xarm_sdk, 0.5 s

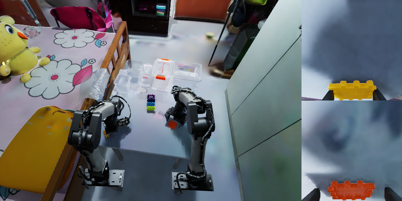R 325 -146 15, -25 15 -96, -52 -85 1, 81. L 255 245 16, -12 27 -95, -91 -42 0, 48. Camera -124 -16 934, 55 2 -83, 4 -100 0
right.set_servo_cartesian([325.0, -146.3, 15.1, 179.5, 17.0, -31.8])
right.set_gripper_position(733)
left.set_servo_cartesian([254.8, 245.4, 16.3, -179.7, 17.3, -65.1])
left.set_gripper_position(435)

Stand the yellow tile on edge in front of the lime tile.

right.set_servo_cartesian([325.0, -146.3, 15.0, 179.5, 17.0, -31.8])
right.set_gripper_position(738)
left.set_servo_cartesian([274.7, 219.4, 49.6, -175.9, 6.4, -56.5])
left.set_gripper_position(335)
